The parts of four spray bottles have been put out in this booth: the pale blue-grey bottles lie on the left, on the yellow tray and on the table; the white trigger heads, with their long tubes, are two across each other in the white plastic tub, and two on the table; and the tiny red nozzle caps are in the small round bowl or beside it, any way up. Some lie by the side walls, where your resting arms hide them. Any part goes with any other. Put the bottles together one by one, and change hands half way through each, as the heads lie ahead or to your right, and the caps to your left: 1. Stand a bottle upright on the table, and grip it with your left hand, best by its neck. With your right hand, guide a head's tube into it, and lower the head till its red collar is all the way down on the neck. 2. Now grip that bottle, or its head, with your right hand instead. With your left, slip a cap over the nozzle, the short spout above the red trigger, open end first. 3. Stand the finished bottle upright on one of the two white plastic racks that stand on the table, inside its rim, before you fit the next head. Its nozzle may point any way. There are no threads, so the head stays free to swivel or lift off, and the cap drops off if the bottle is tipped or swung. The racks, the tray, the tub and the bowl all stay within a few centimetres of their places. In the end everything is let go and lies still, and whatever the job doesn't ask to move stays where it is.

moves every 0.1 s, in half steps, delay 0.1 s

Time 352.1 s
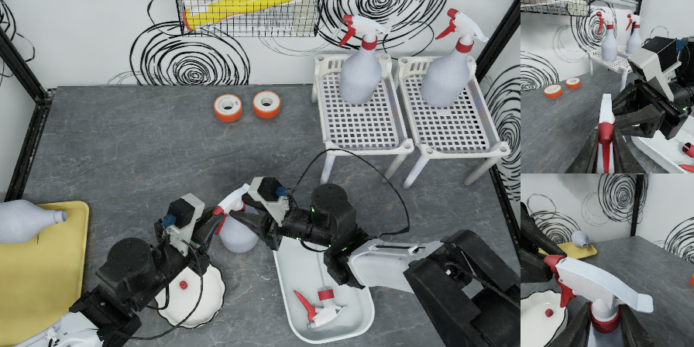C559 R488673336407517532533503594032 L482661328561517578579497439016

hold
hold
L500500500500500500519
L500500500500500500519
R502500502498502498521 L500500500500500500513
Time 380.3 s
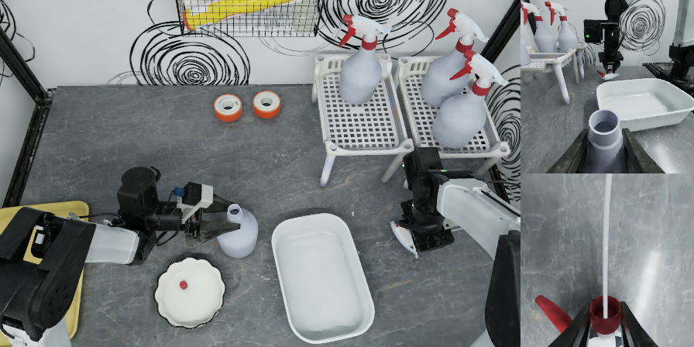C559 R587703332528596505520500402031 L490679334600508503503500400036

R510536487494504499500 L500504502
R510532479492504499500 L500504502
R509530475490504499500 L500504500
R509528475490504499500 L500504500
R509528475490502499500 L500504500
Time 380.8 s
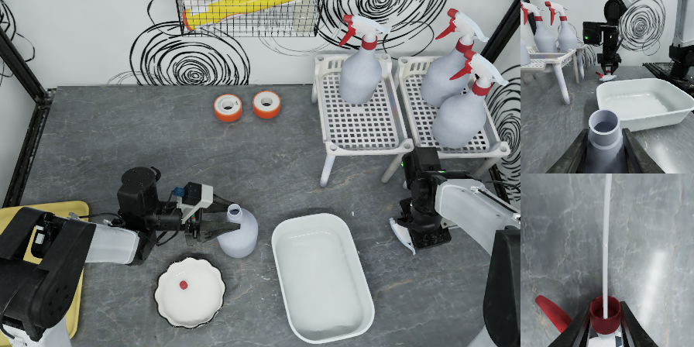C559 R587704333528596508519502402031 L490679334600508503503500400036

R509528475488502499514 L500504502
R509528473488502499512 L500504502
R509522477490502499507 L500504500
R506512485494502499500 L500504500
R503504494 L500504502
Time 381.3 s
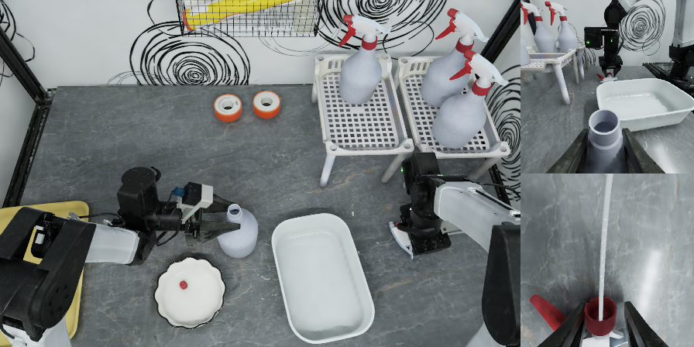C559 R588707330529596503517498402042 L490679334600508503503500400036

L500504502
R501496494496500500500 L500504500
R499488490 L500504500
R495470489494494499500 L500504500
R493452491492488499500 L500504502
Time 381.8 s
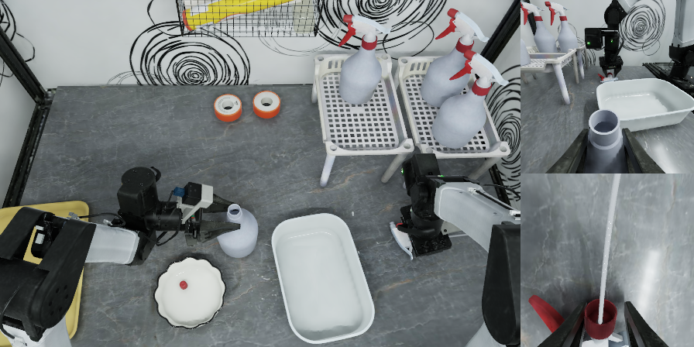C559 R588707329529596502517496402042 L490679334600508503503500400036

R491438491490468497500 L500504502
R489426495491450495500 L500504500
R486432482485426494500 L500504500
R483444474477408493500 L500504502
R484458462469396490500 L500504502
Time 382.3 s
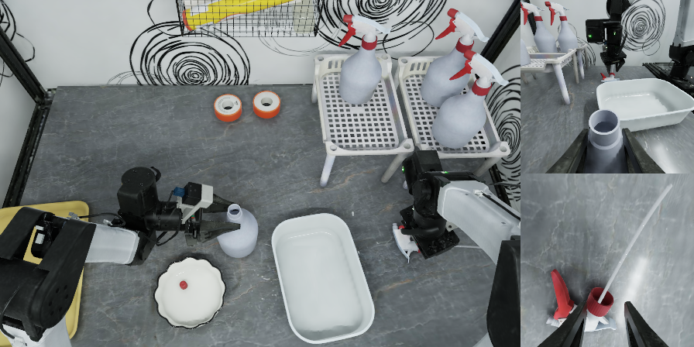C559 R587699327531595503544488411042 L490679334600508503503500400036

R486470450463388490500 L500504502
R486474446461384490500 L500504500
R488474450461380490500 L500504500
R487472454463378490500 L500504500
R485474456463376490500 L500504500
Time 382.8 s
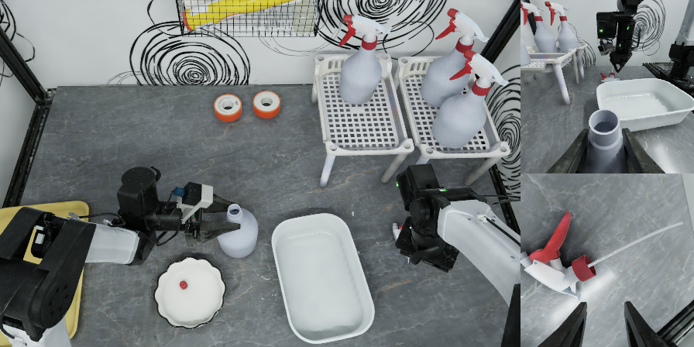C559 R585696317535594503587469462042 L490679334600508503503500400036

R485474468463376490500 L500504502
R486476480463376490500 L500504502
R488478503463378490500 L500504502
R488480515461378490500 L500504500
R489480525461378490500 L500504500
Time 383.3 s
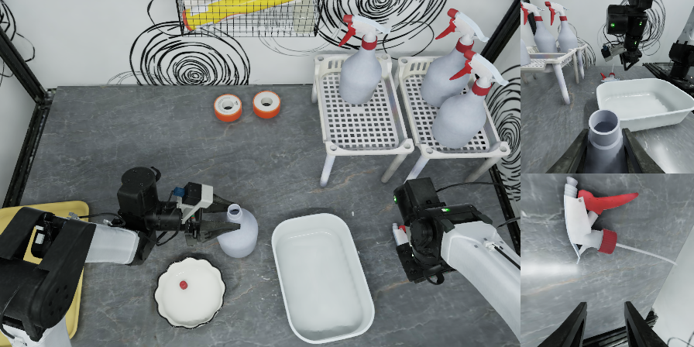C559 R584693314537593507583464543042 L490679334600508503503500400036

R488476537463376492500 L500504500
R487472547464376494500 L500504500
R486474551464376494500 L500504502
R486476549464380494500 L500504502
R484478549466382496500 L500504502
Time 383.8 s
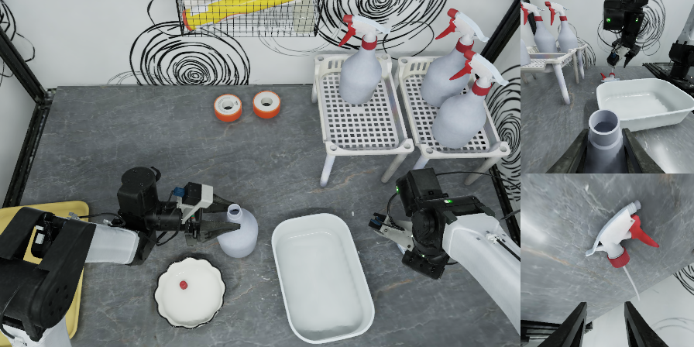C559 R584690320537592510537475590042 L490679334600508503503500400036

R483480544470396499500 L500504500
R483482542476408501500 L500504500
R482484534481430504500 L500504500
R483486526489448505500 L500504502
R482488520495468507500 L500504502
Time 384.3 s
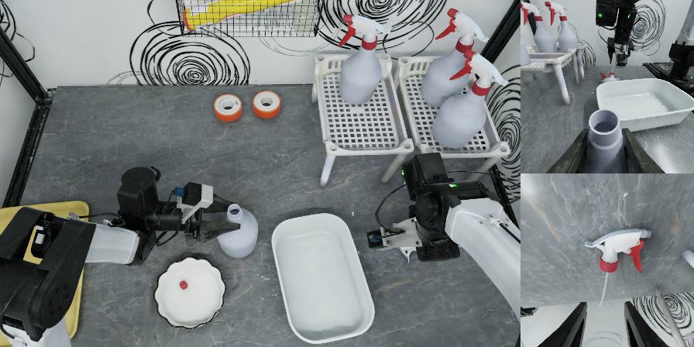C559 R584688325536593512487492599042 L490679334600508503503500400036

R482488514499480508500 L500504502
R482488514501488508500 L500504500
R484488514503492508500 L500504500
R484488514503494508500 L500504500
R487492511501494508500 L500504502
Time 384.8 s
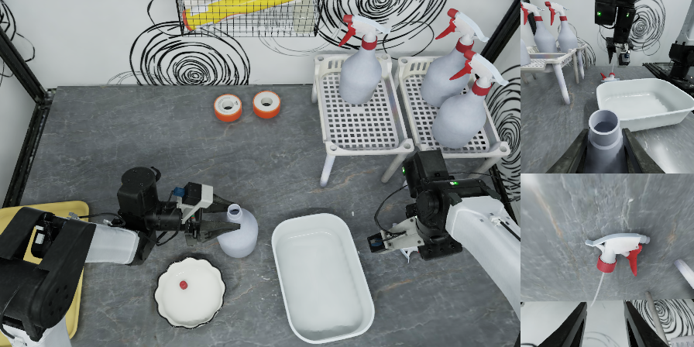C559 R583687327533593514481492598042 L490679334600508503503500400036

R489496505501496506500 L500504502
R494500499 L500504502
L500504500
L500504500
L500504500
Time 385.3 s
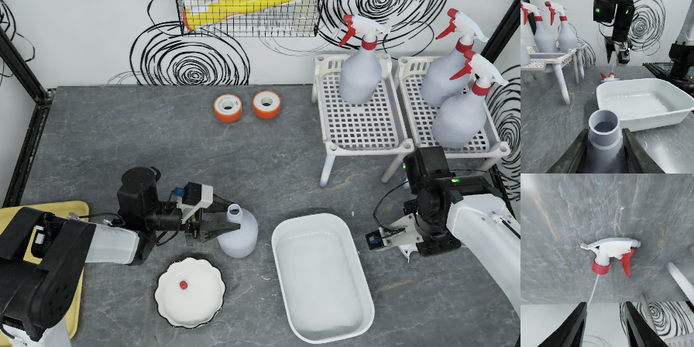C559 R582687328531594515480491598042 L490679334600508503503500400036

L500504502
R502502498502508498500 L500504502
R502506500502514498500 L500504502
R502518500502524496500 L500504500
R500528498502530496500 L500504500
R502530498500528496500 L500504500
R500526500503524494500 L500504502
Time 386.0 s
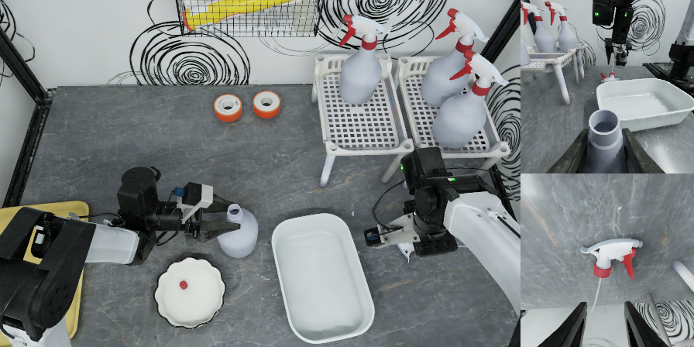C559 R582690327532594511491491599042 L490679334600508503503500400036

R502524500503520494500 L500504502
R500524498501520494500 L500504502
R500526496501518494500 L500504500
R500522496501514494500 L500504500
R502520498501512494500 L500504502
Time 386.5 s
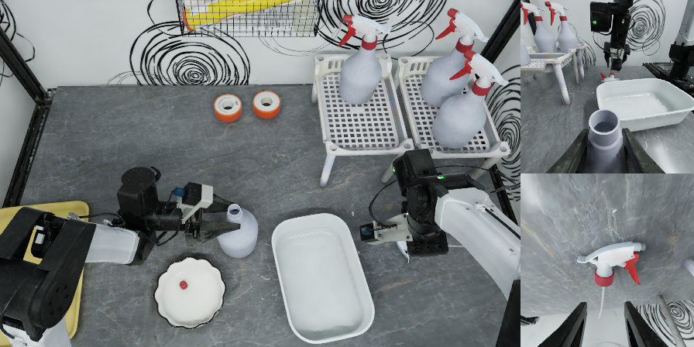C559 R582693328534594508501491600042 L490679334600508503503500400036

R502520496499512494500 L500504502
R503518494499508494500 L500504502
R501514494499506494500 L500504500
R500508496501504494500 L500504500
R502508496 L500504500
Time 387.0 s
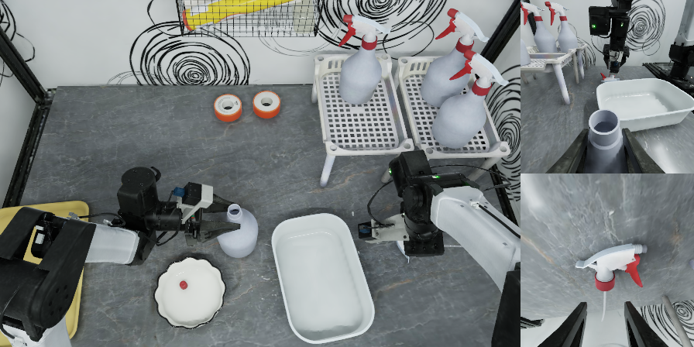C559 R582695328535594507505491599042 L490679334600508503503500400036

R502508496 L500504500
R502508496 L500504502
R503510494 L500504502
R501508494 L500504502
R502504496 L500504502
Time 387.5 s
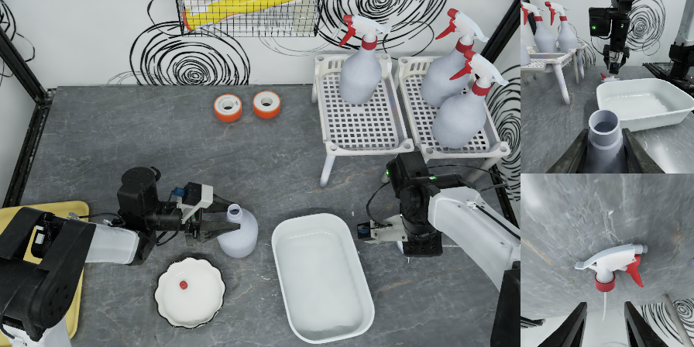C559 R582696327537593506506491599042 L490679334600508503503500400036

L500504500
L500504500
L500504500
R502506504 L500504502
R503512506 L500504502
R507524509 L500504500
R511532509 L500504500
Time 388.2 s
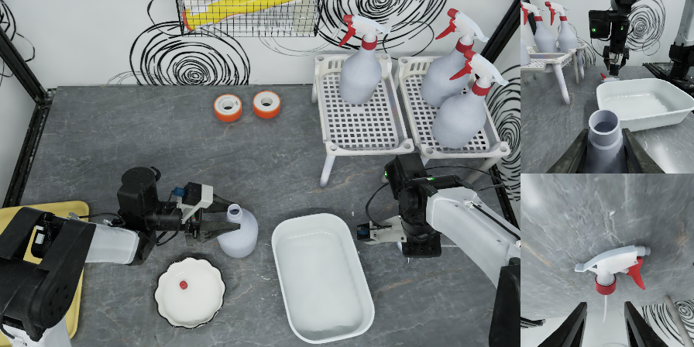C559 R582697328537593506506491599042 L490679334600508503503500400036

R515540506 L500504502
R519542506 L500504502
R519536506 L500504502
R517530508 L500504500
R513518508 L500504500
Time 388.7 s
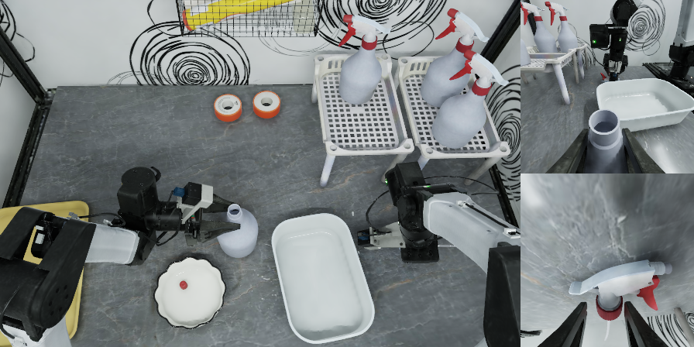C559 R585705327537593505507492599042 L490679334600508503503500400036

R509514505500498500500 L500504500
R506508505 L500504502
R504504504 L500504502
R504500502 L500504500
R504498502 L500504500
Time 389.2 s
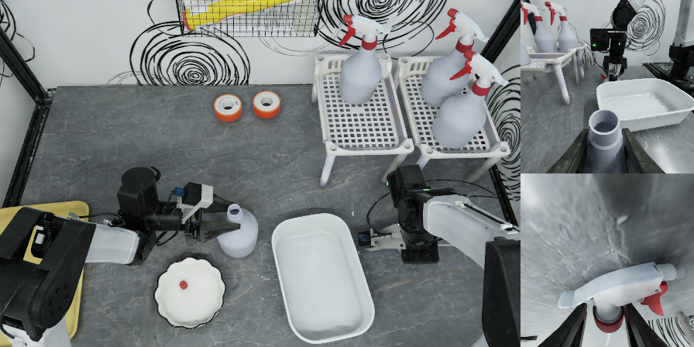C559 R585707328538592506507491599042 L490679334600508503503500400036

R504498502500498502494 L500504500
R504498502500498502494 L500504502
R504498502500498502488 L500504502
R502498502500498502488 L500504502
R500498502500498502488 L500504500
